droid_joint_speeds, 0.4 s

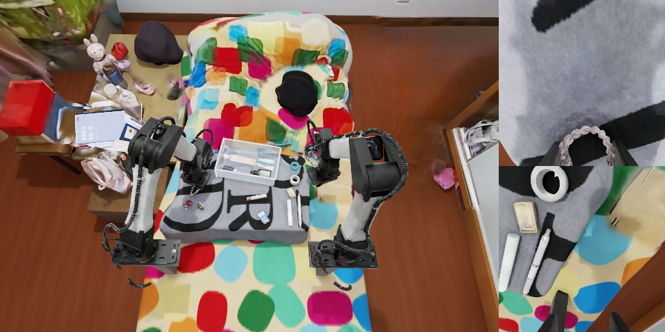R joints 8 106 49 -33 0 -17, 271 -272 133, -1 0 -100, 42 -91 -1, 38. L joints -21 135 61 -17 -2 2, 306 201 21, -1 4 -100, -39 -92 -3, 36. Camera -188 -24 1132, 47 1 -88, 1 -100 -1

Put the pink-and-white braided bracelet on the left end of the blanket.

[0.00, 0.00, 0.00, 0.00, 0.00, 0.00, 0.58, 0.00, 0.00, 0.00, 0.00, 0.00, 0.00, 1.00]
